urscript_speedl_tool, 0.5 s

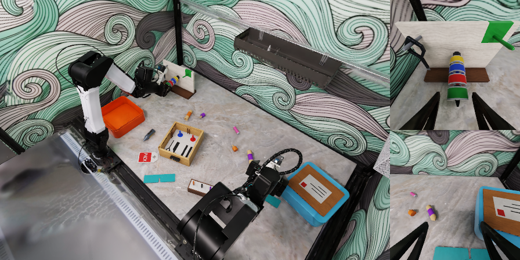R 277 707 395, 53 39 75, 81 4 -59, 95. L -160 740 921, 50 50 71, 82 1 -58, 60. Camera 821, 0 77 64, 100 0 0

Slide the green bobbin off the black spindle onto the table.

speedl(in_tool([0.000, 0.000, 0.000, 0.00, 0.00, 0.00]), a=5) # right
rq_move(0) # right
speedl(in_tool([-0.001, -0.001, 0.002, 0.00, -0.01, 0.00]), a=5) # left
rq_move(179) # left
